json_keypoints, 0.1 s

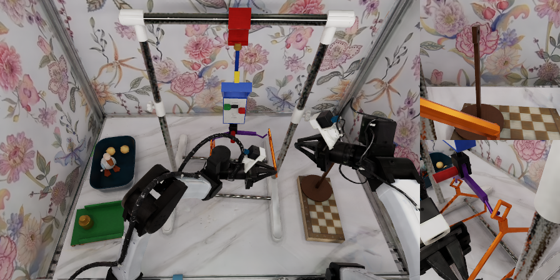R 312 -199 327, 59 71 -39, 77 -64 -1, 17. L 310 -144 192, -2 -100 0, -100 2 2, 7. Camera -129 59 887, 64 0 -77, -1 -100 0
{"right": {"points": [241.8, -284.4, 373.6, 298.1, -187.5, 326.9, 326.2, -211.0, 326.4]}, "left": {"points": [312.5, -23.6, 192.4, 296.5, -143.2, 192.4, 323.1, -143.8, 191.9]}}

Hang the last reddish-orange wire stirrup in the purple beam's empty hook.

{"right": {"points": [241.6, -284.4, 373.4, 298.2, -187.7, 326.7, 325.7, -210.7, 326.2]}, "left": {"points": [312.9, -20.3, 187.3, 300.8, -140.1, 187.3, 320.7, -140.4, 186.9]}}
